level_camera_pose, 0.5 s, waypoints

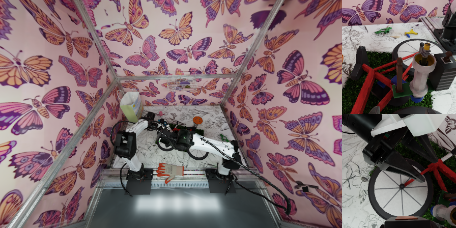R -29 604 304, -26 75 60, 88 -7 47, 36. L -31 684 402, 96 25 -14, -15 0 -99, 41. Camera 883, -1 77 64, 100 2 0
R493651326474575560588493547036 L492671350596525486485500401041

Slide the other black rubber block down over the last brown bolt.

R508639339485570569598502519000 L492671350596524486485500401040
